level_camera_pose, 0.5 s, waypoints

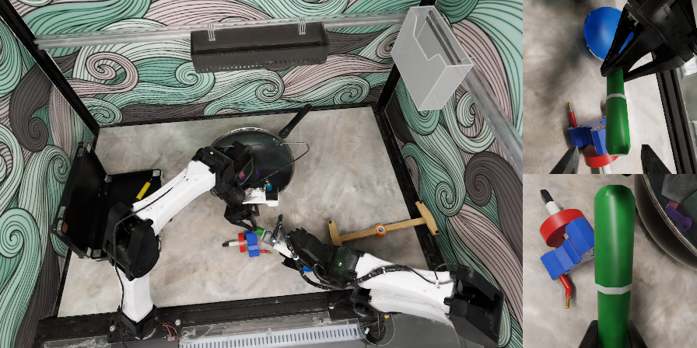R 37 873 300, -51 67 55, 42 -36 83, 19. L -41 810 338, 48 82 -32, -10 -30 -95, 47. Camera 968, -2 86 52, 100 3 0
R509718325449567555542464583019 L490703335548582468490470405047

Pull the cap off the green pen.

R509718325450566555542463583000 L490702334547582468490469405046
